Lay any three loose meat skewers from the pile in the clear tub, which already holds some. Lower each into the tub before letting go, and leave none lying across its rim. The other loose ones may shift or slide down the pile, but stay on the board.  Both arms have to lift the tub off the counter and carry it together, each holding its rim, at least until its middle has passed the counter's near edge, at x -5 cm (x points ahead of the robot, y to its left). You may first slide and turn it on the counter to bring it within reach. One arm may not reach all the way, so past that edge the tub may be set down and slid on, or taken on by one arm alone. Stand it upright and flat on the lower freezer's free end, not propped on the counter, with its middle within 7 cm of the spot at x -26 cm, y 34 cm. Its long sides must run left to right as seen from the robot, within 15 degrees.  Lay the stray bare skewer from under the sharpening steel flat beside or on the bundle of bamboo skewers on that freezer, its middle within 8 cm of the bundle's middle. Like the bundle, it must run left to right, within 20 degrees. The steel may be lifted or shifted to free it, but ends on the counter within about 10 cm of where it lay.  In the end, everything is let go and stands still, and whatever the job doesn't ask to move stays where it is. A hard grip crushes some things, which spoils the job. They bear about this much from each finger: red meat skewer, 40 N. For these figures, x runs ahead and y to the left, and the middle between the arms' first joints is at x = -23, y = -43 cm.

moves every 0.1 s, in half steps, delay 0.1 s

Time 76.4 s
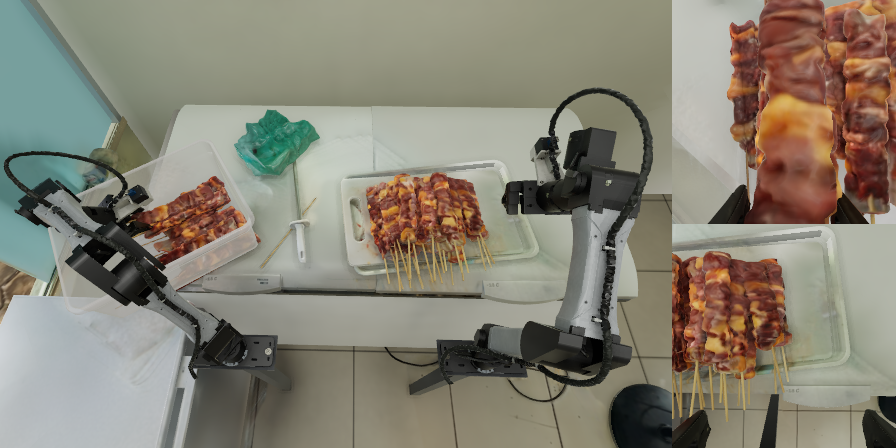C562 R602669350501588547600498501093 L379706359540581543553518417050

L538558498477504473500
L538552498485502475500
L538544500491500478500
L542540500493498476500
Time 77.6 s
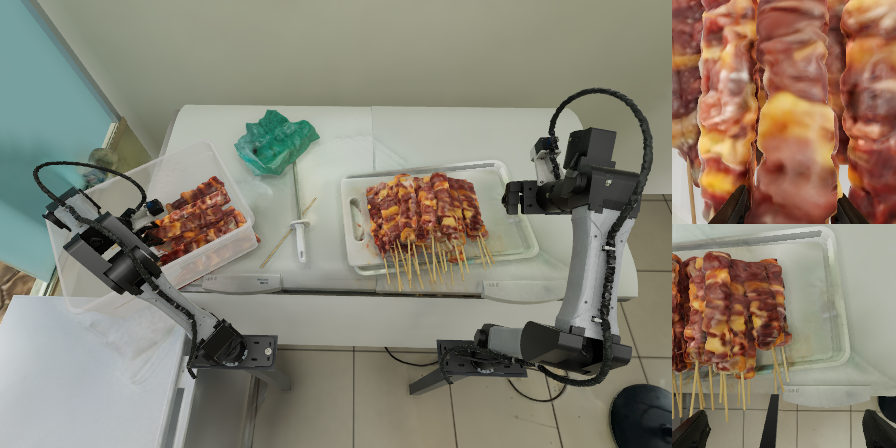C562 R602669350501588547600498501093 L379726358544585529550504413050

L538518504499496478500
L538512504499496478500
L538508504499496478500
L538502504501496478500
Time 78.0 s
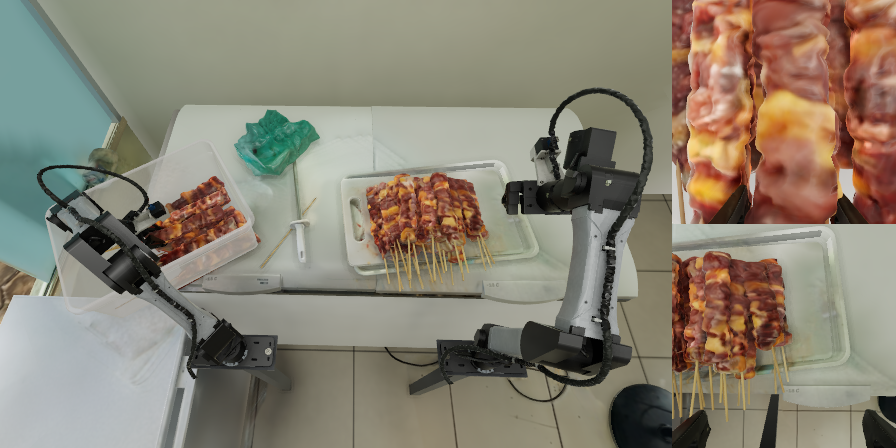C562 R602669350501588547600498501093 L379728358544585529550504413050

L538502504501496478500
L538500504501496478500
L538500504501496478500
L536498504501498480500
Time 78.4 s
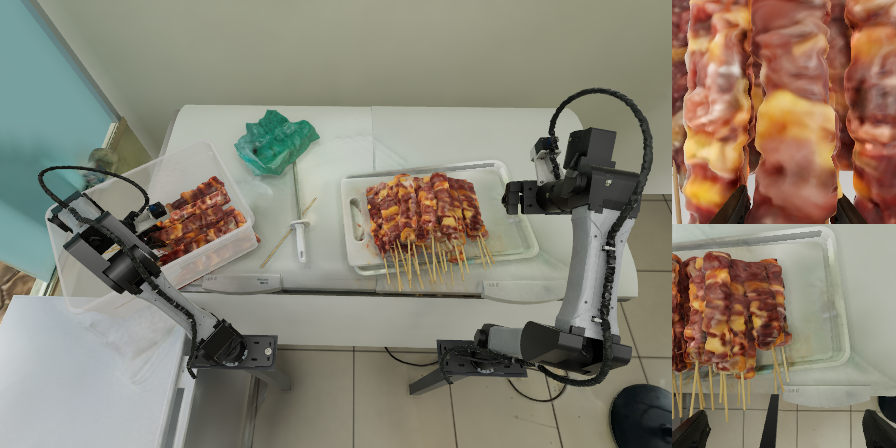C562 R602669350501588547600498501093 L380729358545585529550503413050

L530494503501498482500
L524488503503498486500
L518486501503498488500
L512486499502498492500
